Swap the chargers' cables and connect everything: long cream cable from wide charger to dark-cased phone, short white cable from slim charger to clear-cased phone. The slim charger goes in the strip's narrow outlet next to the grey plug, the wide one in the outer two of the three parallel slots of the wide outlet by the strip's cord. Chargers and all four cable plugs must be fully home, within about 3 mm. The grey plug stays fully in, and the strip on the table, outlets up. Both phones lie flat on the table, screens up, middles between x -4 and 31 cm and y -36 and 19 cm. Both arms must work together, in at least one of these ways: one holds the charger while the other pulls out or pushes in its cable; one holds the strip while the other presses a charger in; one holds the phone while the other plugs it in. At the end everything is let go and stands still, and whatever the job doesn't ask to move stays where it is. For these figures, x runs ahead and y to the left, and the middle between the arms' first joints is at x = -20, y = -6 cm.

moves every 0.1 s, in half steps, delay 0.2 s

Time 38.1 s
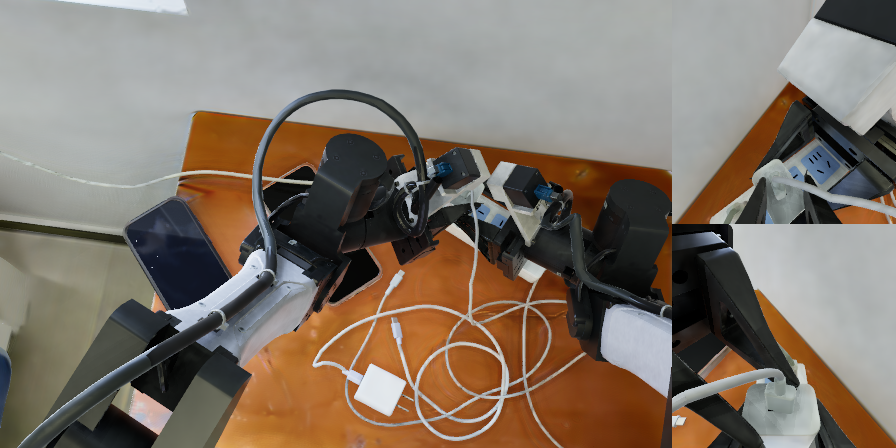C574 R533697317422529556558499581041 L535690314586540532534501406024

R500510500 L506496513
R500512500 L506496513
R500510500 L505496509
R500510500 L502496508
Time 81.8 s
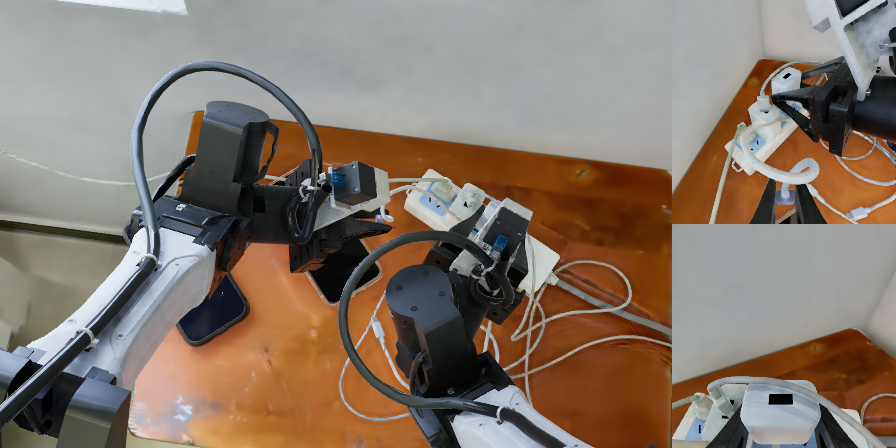C574 R544690308550530581585500447043 L512683305591541507508498400012

R526506504502516493490
R526504502502514493490
R526502502502514493490
R525504501500514492490
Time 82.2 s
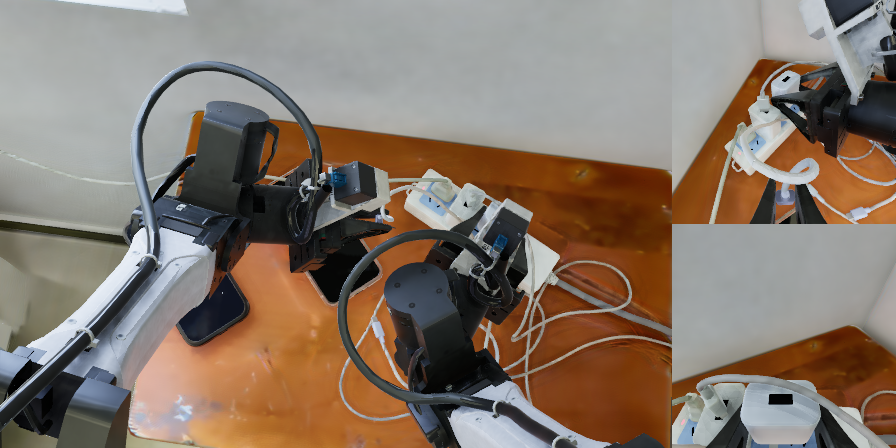C574 R545691308551530580584501446043 L512683305591541507508498400012

R525506501497514490490
R521502502500512492490
R513498502500508494490
R508498500499504496490
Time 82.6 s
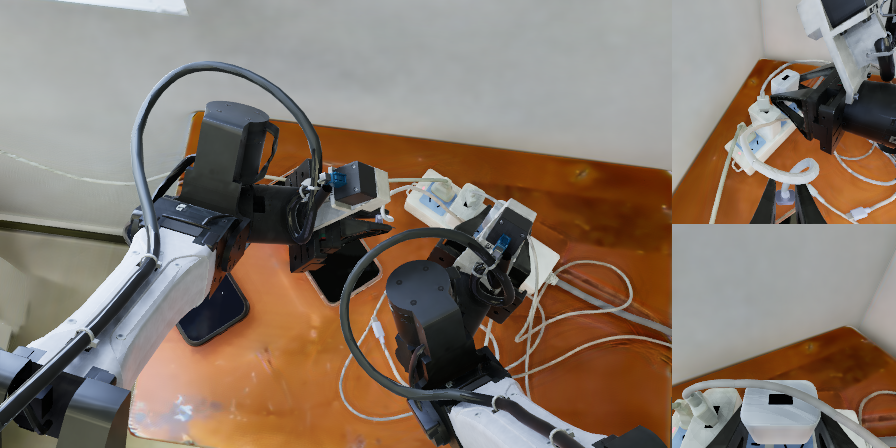C574 R546691308554529579582500443043 L512683305591541507508498400012

hold
hold
hold
hold
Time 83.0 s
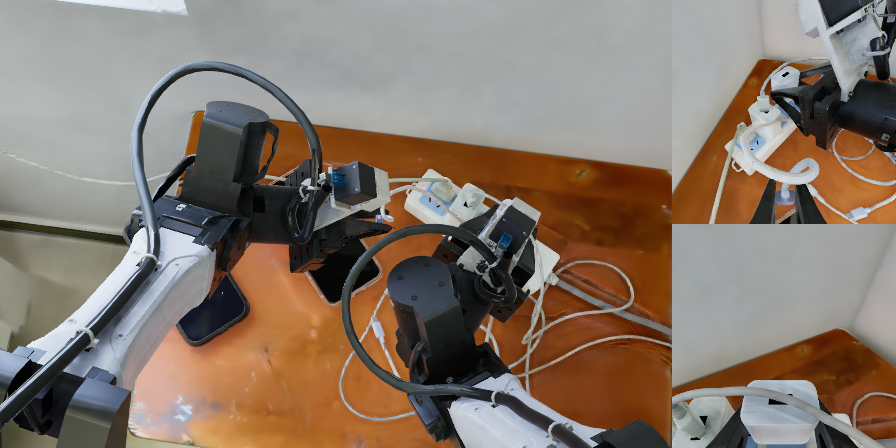C574 R548691308557528577581498441043 L512683305591541507508498400012

hold
R499502498
R501504497498500501490
R503508495
R503508495497500499490
R503508495
R503508495
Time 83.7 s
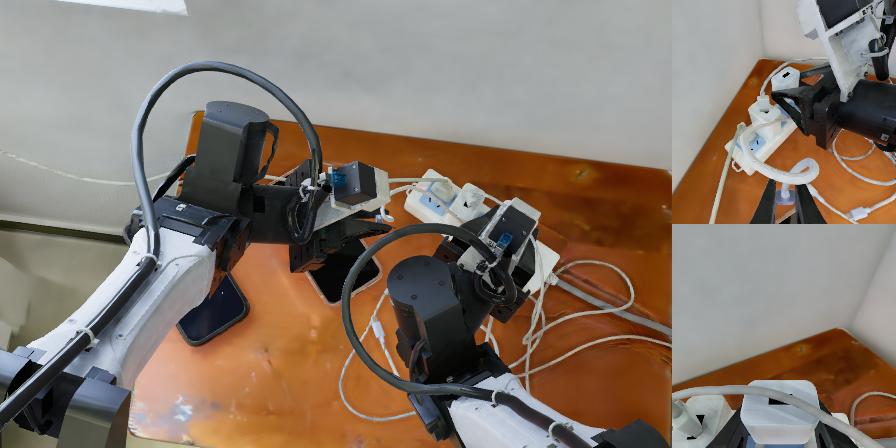C574 R548692308558528577580497441043 L512683305591541507508498400012

R503508495
R503508495
R503508495
R503508495
R503508495
R503508495
R503508495
R501506496
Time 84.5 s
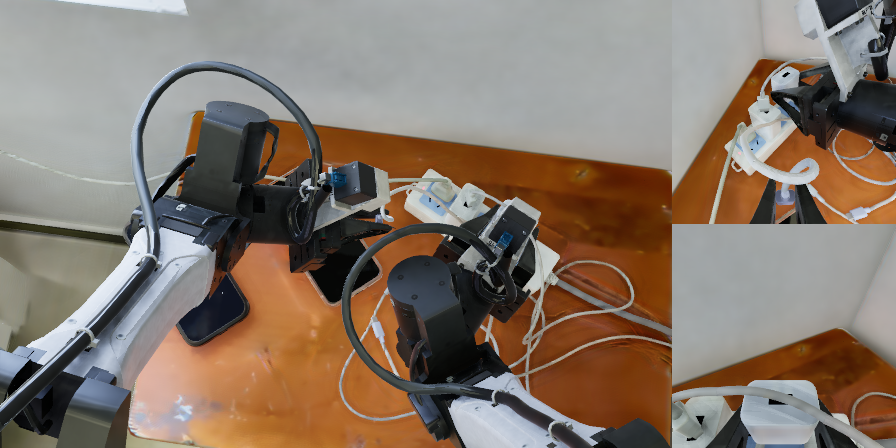C574 R548692308558528577580497441043 L512683305591541507508498400012

R501504496
hold
hold
hold
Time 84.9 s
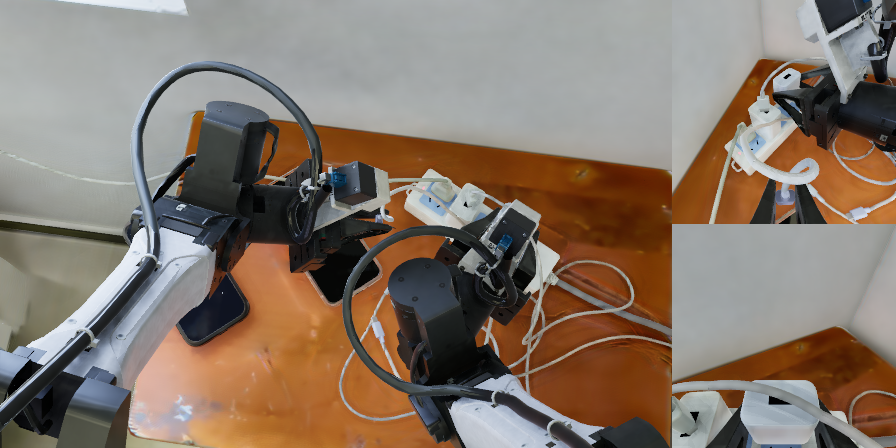C574 R549693308558528577580496441043 L512683305591541507508498400012

hold
R499502503
R499504503
R499508503498500501490
R499510503
R497510503497500499490
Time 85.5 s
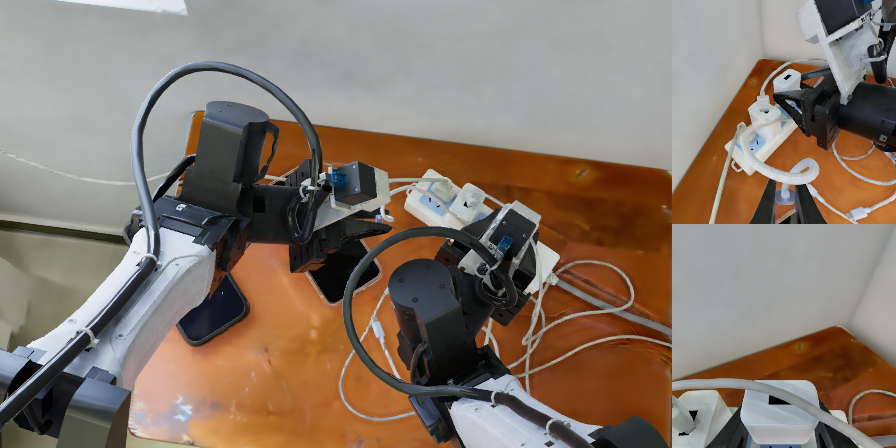C574 R549693308558528577580496441043 L512683305591541507508498400012

R497512503
R497510505497500499490
R497514505
R495512506
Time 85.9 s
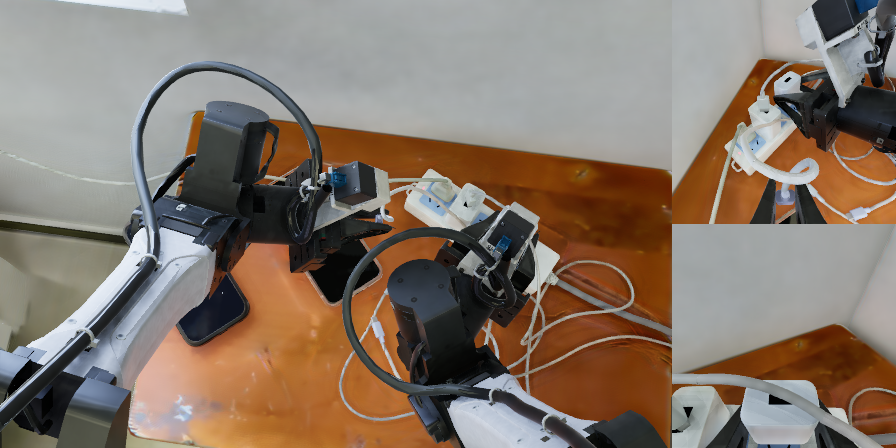C574 R549694307558529576580495440043 L512683305591541507508498400012

R495512506
R495512504
R495512504
R495512504
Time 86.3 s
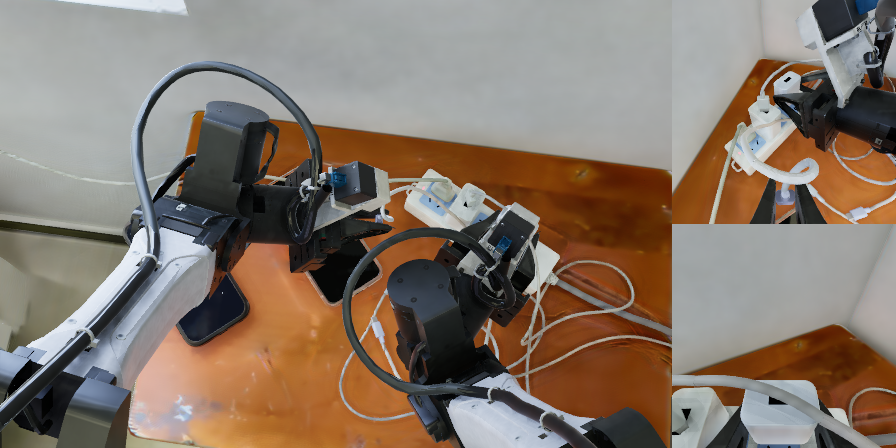C574 R549694308559528576580495440043 L512683305591541507508498400012

R495512504
R495510504
R495500506
R495498506
R495498504
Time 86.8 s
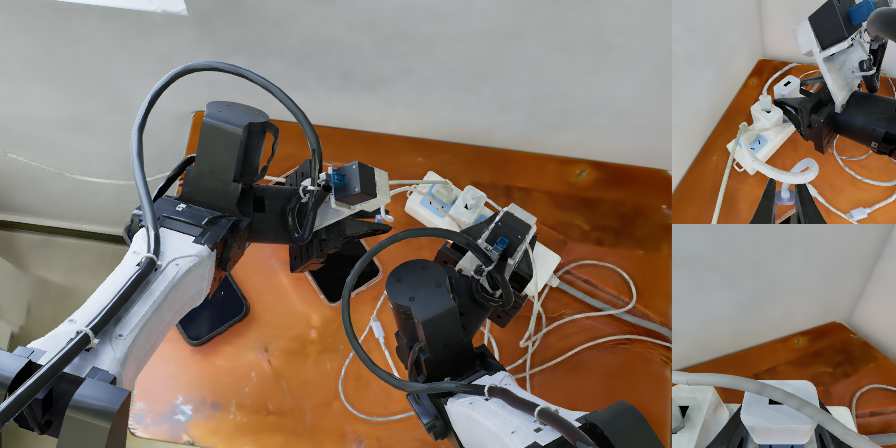C574 R549696308559529576580494440043 L512683305591541507508498400012

R495498504
R497498503
R495498504
R497498503
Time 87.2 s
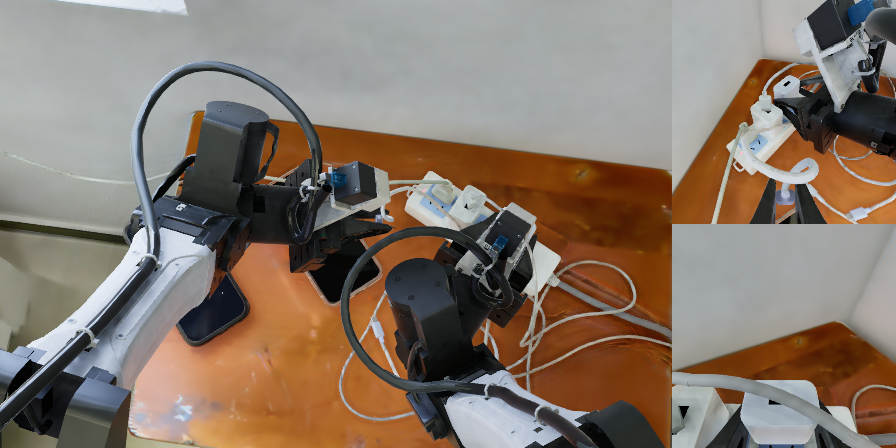C574 R549696308559529575580493440043 L512683305591542507508498400012

R497498503
R497498503
R497498503
R501502502503500503490
R502508499506500506490
R501514497504498507490
R500522494500496506490
R499528490495494506490
R498534486493494504490
R497540484490492503490
